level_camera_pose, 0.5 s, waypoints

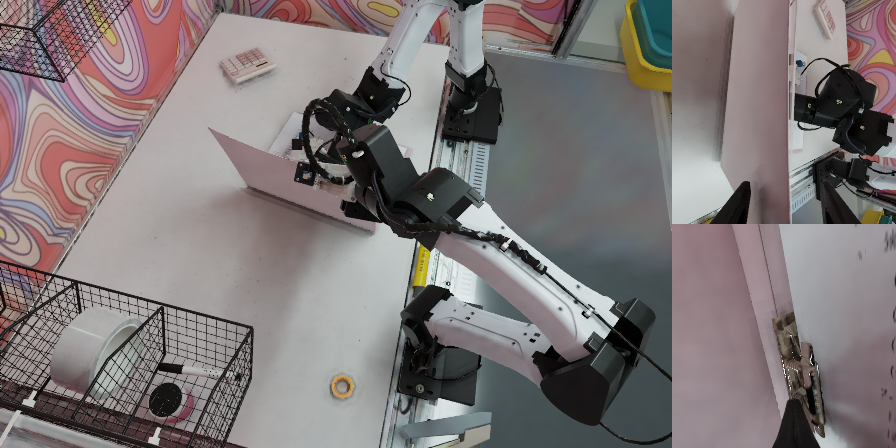R -35 787 539, -43 67 -61, 40 75 53, 0. L 31 585 437, -24 65 72, 24 -68 70, 49. Camera 810, 0 86 51, 100 0 0
R491697385457567439540575553000 L508646359476565572524432570049

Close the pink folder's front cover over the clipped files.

R492698385458568440542573554000 L507641361473560576528430565050
